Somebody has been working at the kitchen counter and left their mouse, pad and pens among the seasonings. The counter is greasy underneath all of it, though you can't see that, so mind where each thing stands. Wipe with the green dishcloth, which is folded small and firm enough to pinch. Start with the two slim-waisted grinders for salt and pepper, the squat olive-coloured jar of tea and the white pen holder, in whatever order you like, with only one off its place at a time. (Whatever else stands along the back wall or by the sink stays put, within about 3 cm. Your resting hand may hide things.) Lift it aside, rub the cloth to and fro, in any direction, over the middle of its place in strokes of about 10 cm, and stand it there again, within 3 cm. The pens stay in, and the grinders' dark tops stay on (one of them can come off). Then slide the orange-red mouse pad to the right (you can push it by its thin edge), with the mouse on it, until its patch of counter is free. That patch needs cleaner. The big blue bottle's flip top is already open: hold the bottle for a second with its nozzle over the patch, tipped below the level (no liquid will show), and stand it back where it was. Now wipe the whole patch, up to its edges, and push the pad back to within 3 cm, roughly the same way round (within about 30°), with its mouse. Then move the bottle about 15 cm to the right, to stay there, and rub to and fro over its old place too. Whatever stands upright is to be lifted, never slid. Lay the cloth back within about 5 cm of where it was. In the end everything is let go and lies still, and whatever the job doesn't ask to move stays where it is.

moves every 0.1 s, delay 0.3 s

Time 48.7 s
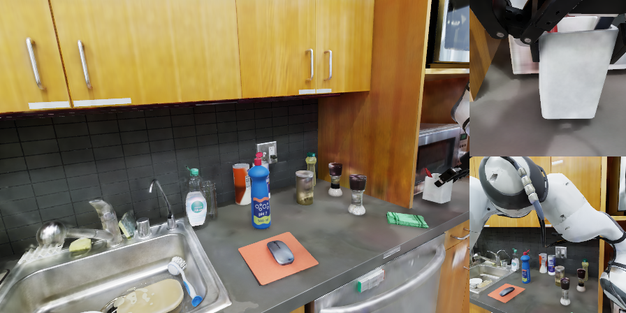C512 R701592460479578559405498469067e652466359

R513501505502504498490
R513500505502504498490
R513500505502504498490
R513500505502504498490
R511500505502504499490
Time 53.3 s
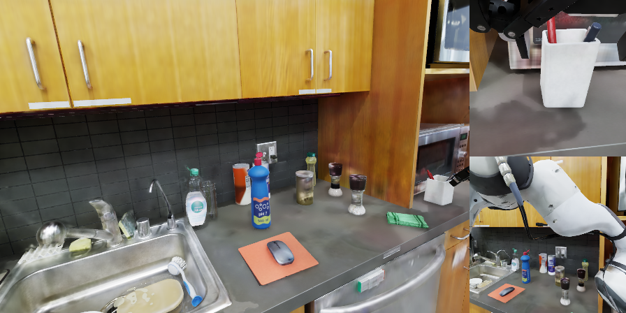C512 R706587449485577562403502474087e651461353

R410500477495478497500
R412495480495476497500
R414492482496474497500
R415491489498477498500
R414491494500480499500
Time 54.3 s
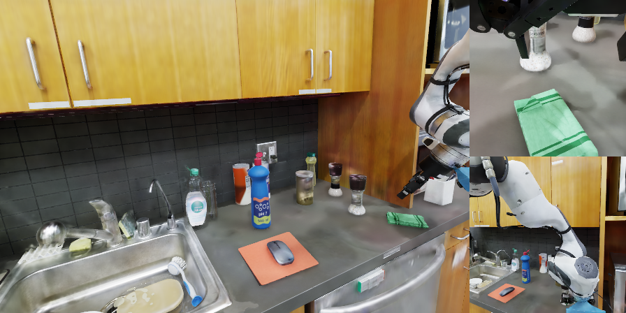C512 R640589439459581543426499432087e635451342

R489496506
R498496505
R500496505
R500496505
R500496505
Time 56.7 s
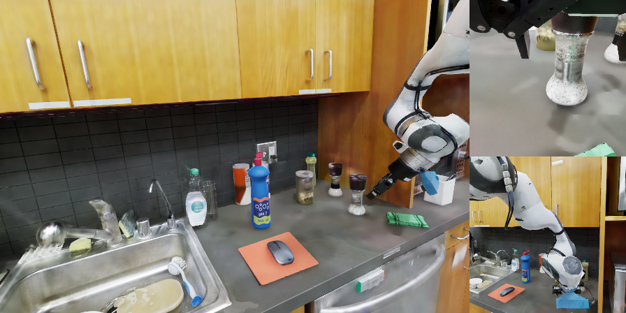C512 R620591446454576545430499429087e631453347

R497513510
R501508506
R501505503
R501505502
R501505501
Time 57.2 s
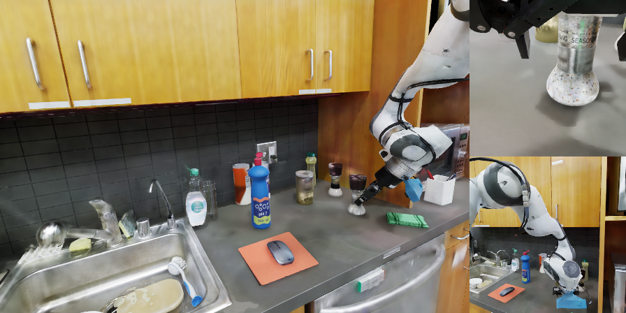C512 R614599454453577544430498428087e630460357

R500505500
R500504500
R501503500
R502501501
R502500501
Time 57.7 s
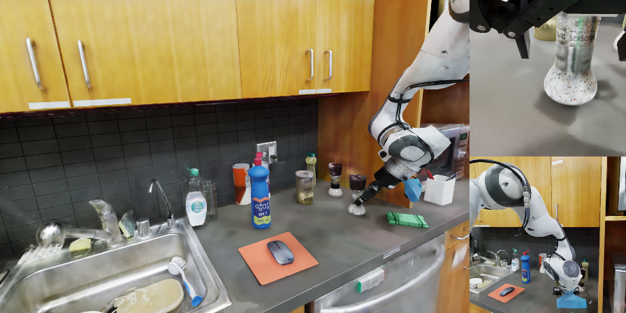C512 R614600454454577544430500428087e630460358

hold
hold
hold
hold
hold
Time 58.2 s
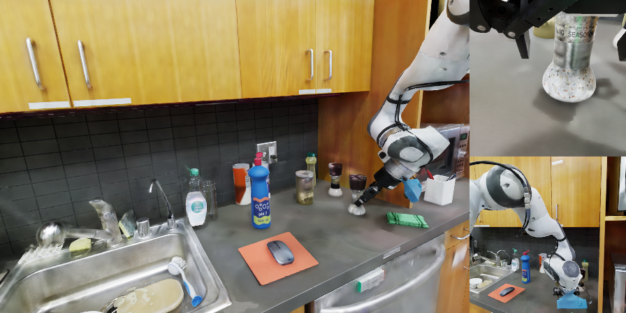C512 R614600454455578544430500428087e630461358

R499499499500500500460
R500499499500500500460
R500499499500500500460
R500499499500500500460
R500499499500500500460
R500499499500500500460
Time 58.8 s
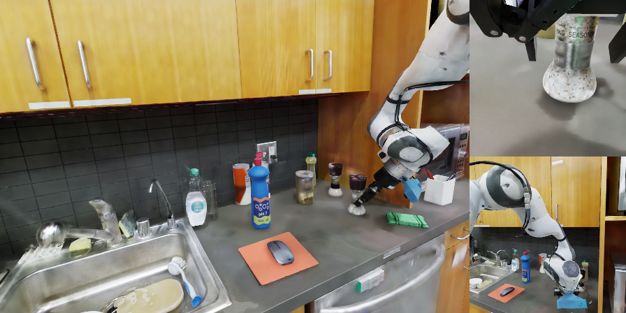C512 R614600454455578544430500428069e629461358

R500499499500500500460
R500500499500500500464
R500500499500500500464
R500500499500500500464
hold
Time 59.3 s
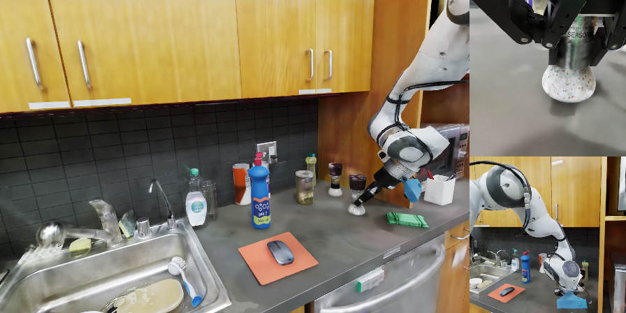C512 R614600454455578544430500428036e629461358

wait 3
R500494499
R500488499
R499480499
R498472499
R489471500500497500490
R481472500499495500490
R465479500499492501490
R452485500498489501490
R437489502498485501490
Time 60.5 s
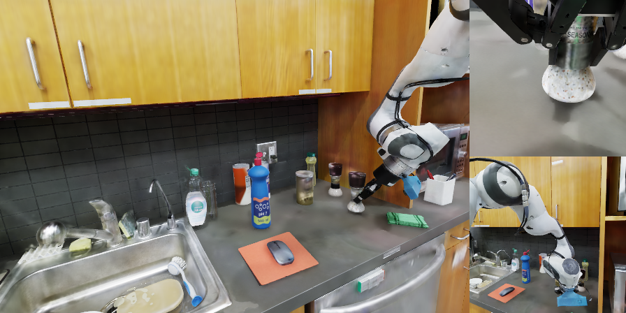C512 R613597455455578544431501427036e629459356

R428490505499483502490
R426491509499483502490
R429493512499484502490
R441498512498486502490
R451500512498489502490
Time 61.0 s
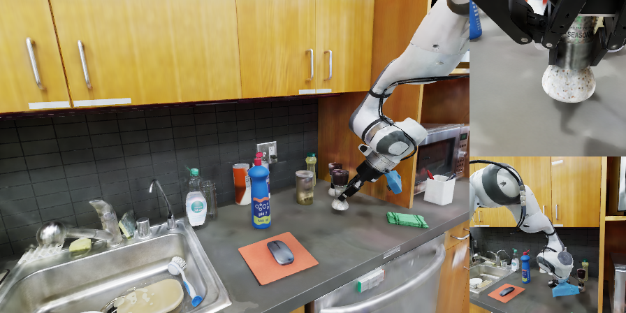C512 R594594454449578536444502417036e624459355

R468507511498493502490
R480511510498496502490
R489514509498498502490
R494514509498498502490
R495513509
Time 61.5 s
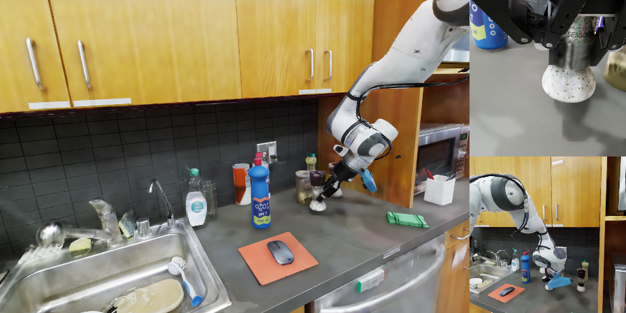C512 R576594456444578528457502410036e620462359

R495511509
R496506509
R496501509
R496500508
R497500507
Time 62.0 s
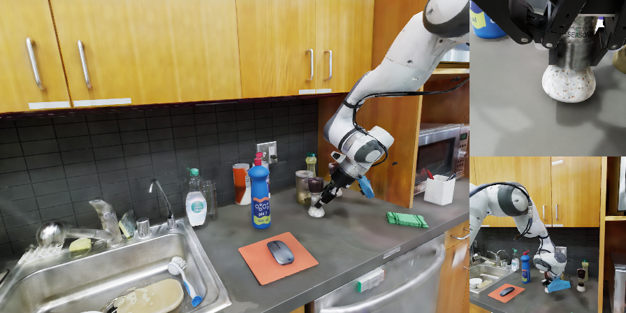C512 R574600456444579526458500409036e619465363

R497500507
R497500506
R498500504
R499500501
R499500499
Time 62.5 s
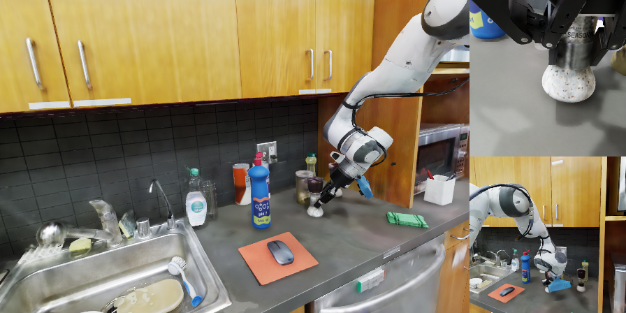C512 R574600458444578526458500409036e619466364

hold
R500500498
R500500498
hold
hold
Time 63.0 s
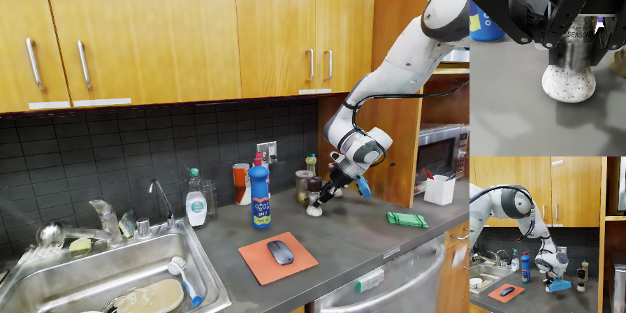C512 R574600459442577526459500409036e620467365

hold
hold
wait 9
R500500498500500500540
R500500498500500500540
R500500498500500500540
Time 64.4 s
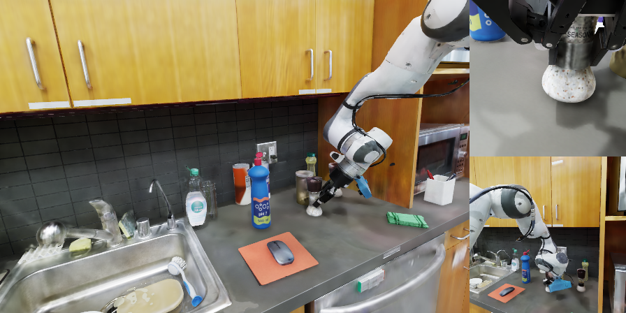C512 R574600459442578526459500409036e620467365

R501500500500500499540
R501499501501500499533
R501499501501500499524
R501499501501500500514
R501499501501500500505
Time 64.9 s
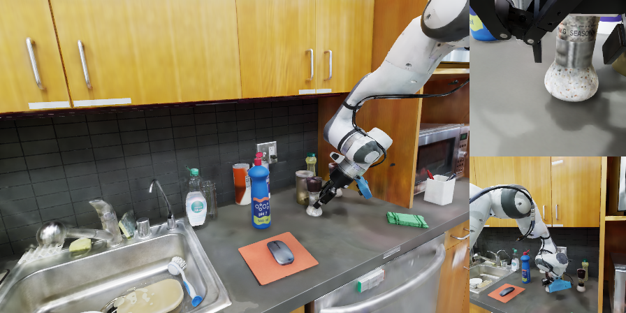C512 R573601458442578525459499409068e620467365

hold
hold
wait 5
R508495497
R515489495
R529478488
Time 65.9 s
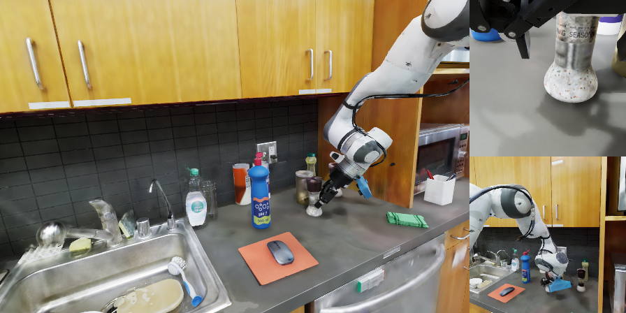C512 R573600458442578525460499408087e620466364

R540469483
R551470476498500498500
R558475471497499496500
R568486465494500492500
R574496461492501489500
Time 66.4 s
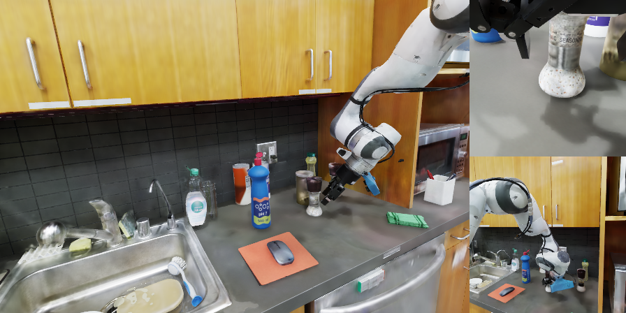C512 R581596457443578527458501409087e622463360

R579502459491501488500
R580504459490501487500
R581504460490502487500
R581504461490502487500
R575503464491502488500
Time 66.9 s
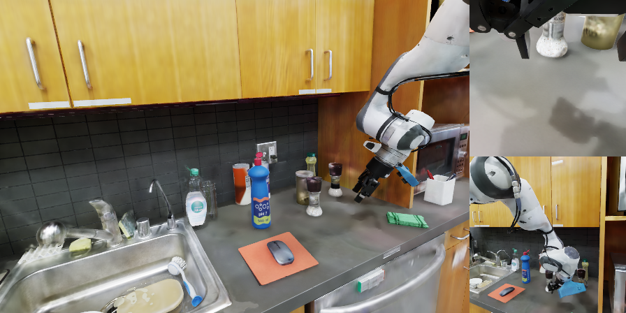C512 R609593446454586524458503409087e628455350

R570502467492502488500
R555501474493502490500
R542500480494502492500
R524498489496502495500
R511498495498502497500
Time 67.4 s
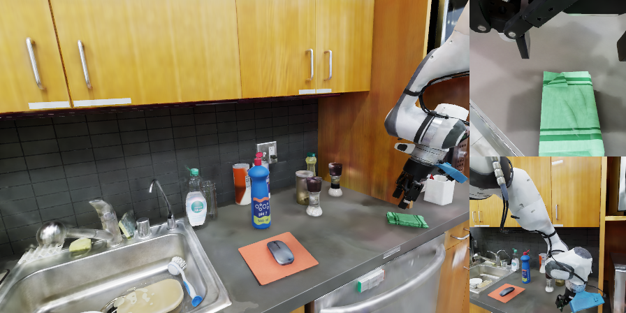C512 R639596432470594516457501410087e632452345

R504497499
R503497500
R503497501
R503497501
R503497501
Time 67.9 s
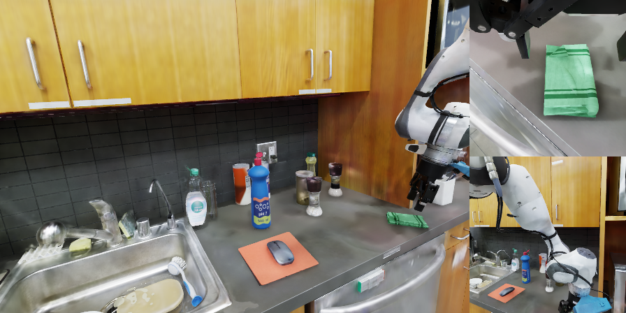C512 R647597428474596513457500410087e633451343

R502498501
R502499501
hold
hold
hold
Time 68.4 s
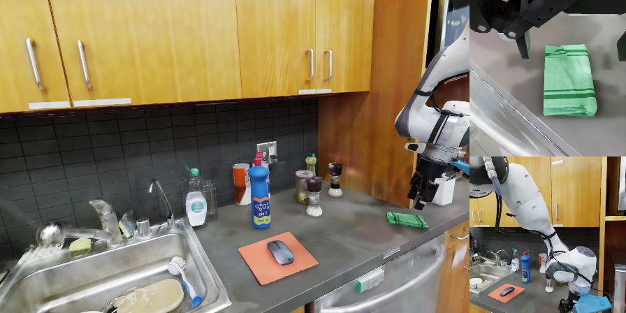C512 R647596428475596512456500410087e633451343

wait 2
R499509501
R498516502
R494531504
R489544507
R487546508
R488542510
R493529511
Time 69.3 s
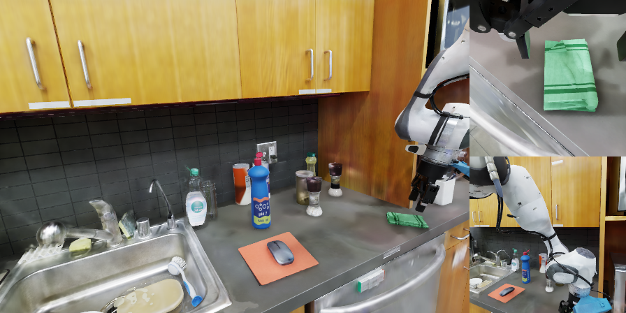C512 R647598427476596512455500411087e633452344

R496517512
R497509512
R497505511502500502500
R497504510502500502500
R498505507
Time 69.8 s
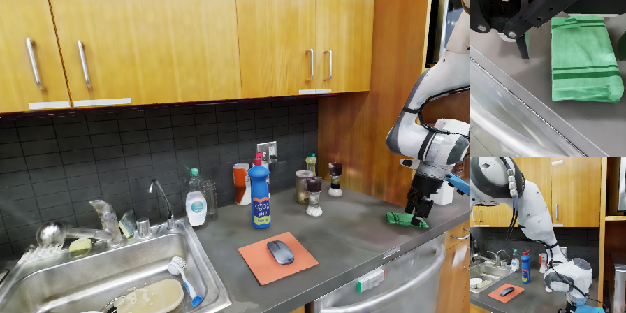C512 R645609427477597511455499411087e633457353

R499505504
R500504502
R500502501
hold
hold
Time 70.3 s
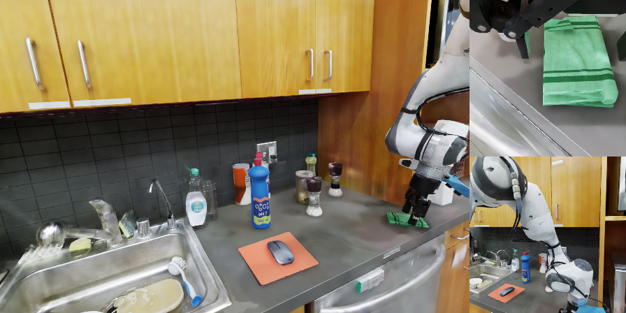C512 R644610430476596513455500411087e633458354

hold
R499499499
R499499499
R500499499
R500499499
R500499499
R500499499
R500499499
hold
R500499499
R500499499
R500499499
R500499498
R500499498
R500499498500500500460
R500499498500500500460
R500499498500500500460
R500499499500500500460
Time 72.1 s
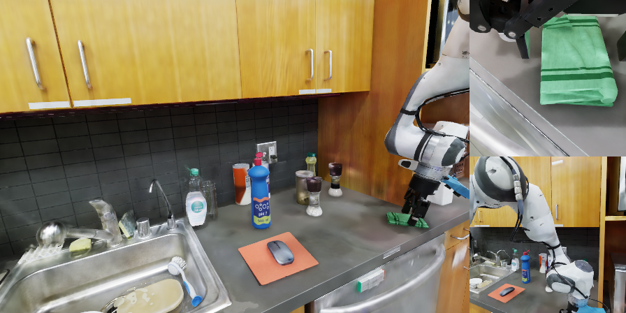C512 R644611430476596512455500411085e633459355

R500499499500500500460
R500499500500500500460
R500499500500500500460
R500499500500500500460
hold
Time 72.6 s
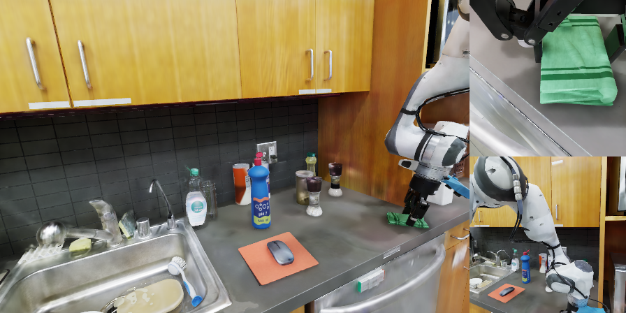C512 R644611430476596512455500411062e633458355

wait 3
R500493500
R500485500
R499478501
R497474500499501500490
R489479501497505500490
R482485503497509500490
R469493509496515500490
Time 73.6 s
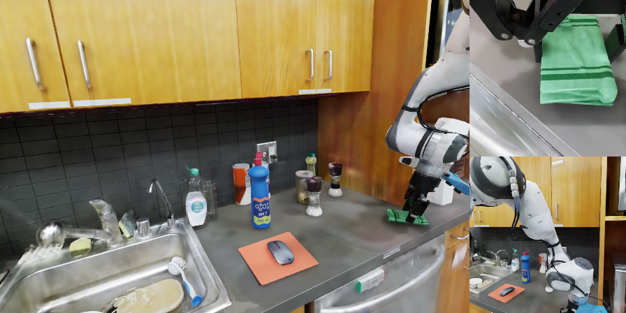C512 R645607431476596514454502411062e633457353

R461498515496521499490
R455502522497526499490
R451503526498529499490
R458507525499526499490
R467512523500523500490
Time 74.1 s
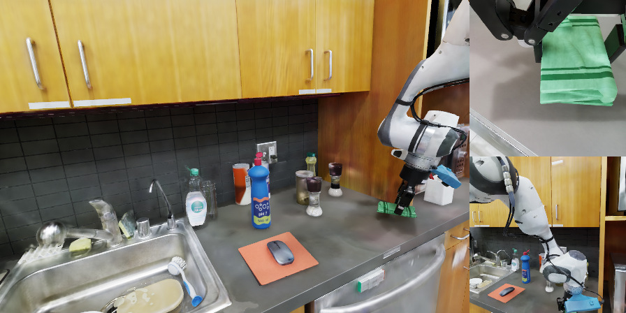C512 R636601434477596517440500420062e630455349

R481522519500516500490
R492530515500510500490
R498532512499506499490
R500532511499503499490
R500524511
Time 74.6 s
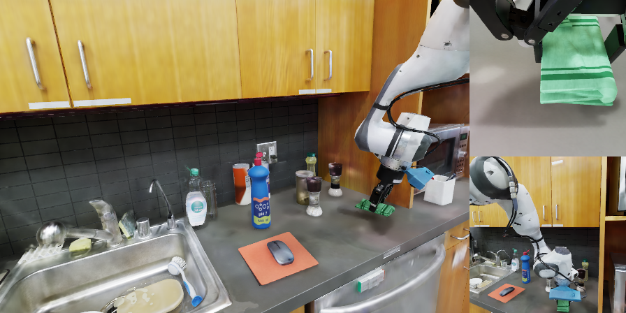C512 R622601440482596522422500438062e623456351

R499517511
R499511511
R499508510
R499507508
R500506505
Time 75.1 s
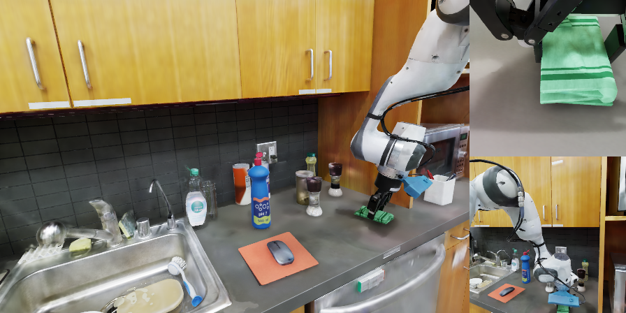C512 R622609441484596522418500442062e622460357

R500504502
hold
hold
hold
hold
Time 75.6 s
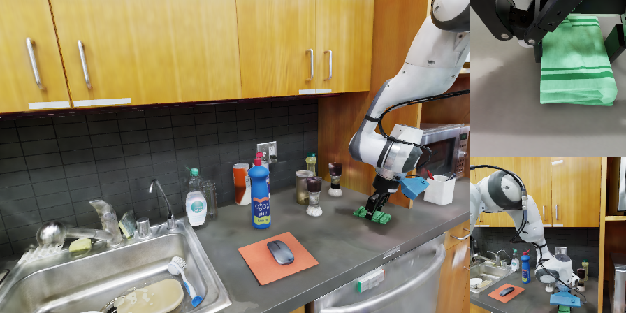C512 R622611443484596522419500442062e622462359

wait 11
R493500507
R486500517
R476500528
R469501539
R473500538
R475501541
R476500543
R481501539
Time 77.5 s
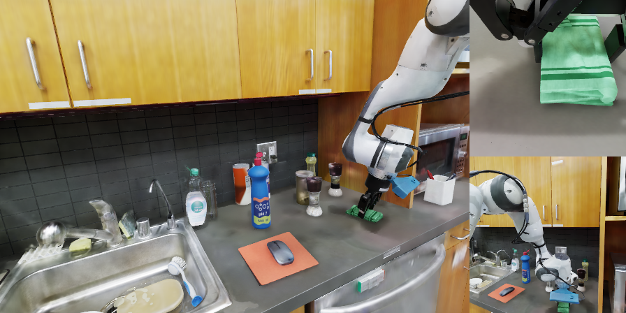C512 R616610449484596523419500441062e619464361

R480503538
R480504537
R494506519
R507505500
R521507481
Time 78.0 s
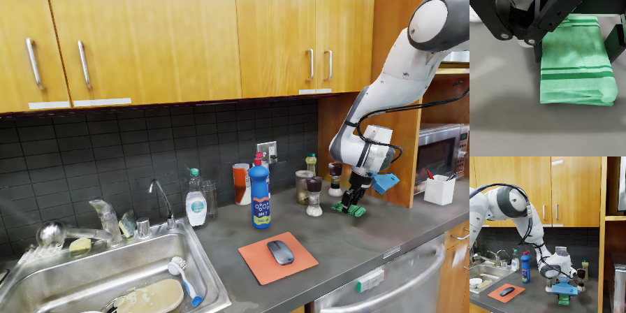C512 R607610460483596524419500441062e615468365

R530506469
R534506463
R537504456e523483487
R542502447e527478482
R540501446e527478481
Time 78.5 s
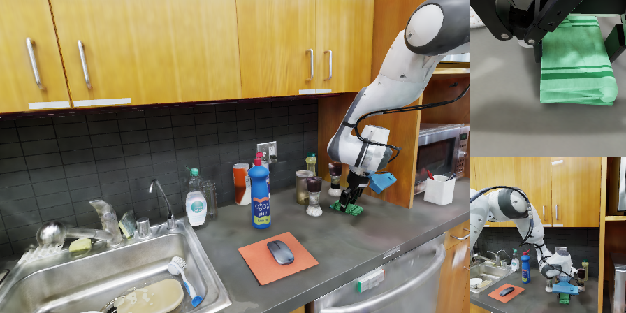C512 R607611461483596524419500442062e614469366

R546501438e531475478
R544501440497499499490
R521502467
R499502492
R482502515
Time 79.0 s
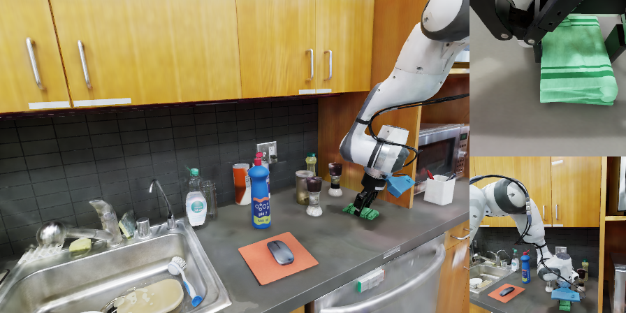C512 R618611450484596524418501442062e620465363

R472502529
R471503534
R471504541
R473505544
R477504541
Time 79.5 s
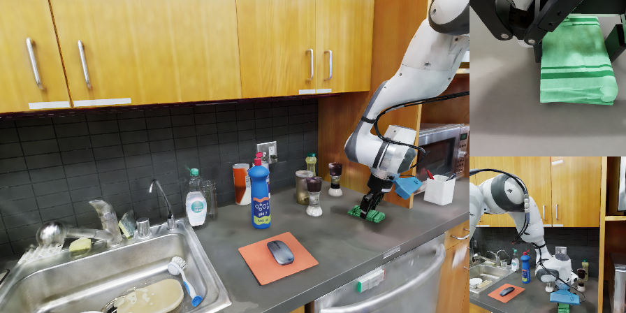C512 R617611447484596523419500441062e621463361

R478504541
R478505540
R493507521
R507508502
R521509482497501499490
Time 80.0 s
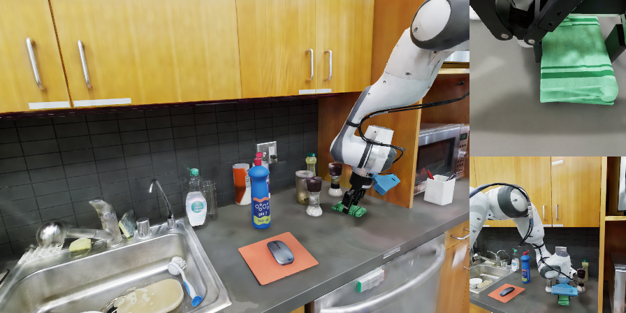C512 R608611459483596524419500441062e616468365

R531508469497501499490
R534505463497501499490
R537505455
R537505451
R532506454
